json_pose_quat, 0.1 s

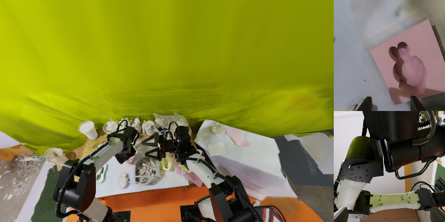R 245 22 257, -3 100 -4, -13 -4 -99, 91. L 293 165 63, 10 20 -97, 59 -80 -11, 44. Camera -55 -58 862, 65 -4 -76, -7 -100 -1
{"right": {"position": [0.245, 0.022, 0.257], "rotation": [0.691, -0.720, 0.037, 0.057], "gripper": 0.091}, "left": {"position": [0.293, 0.165, 0.063], "rotation": [0.081, -0.945, -0.307, -0.078], "gripper": 0.044}}

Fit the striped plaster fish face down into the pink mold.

{"right": {"position": [0.251, 0.047, 0.262], "rotation": [0.693, -0.719, 0.037, 0.044], "gripper": 0.092}, "left": {"position": [0.257, 0.167, 0.071], "rotation": [0.041, -0.984, -0.174, -0.011], "gripper": 0.049}}
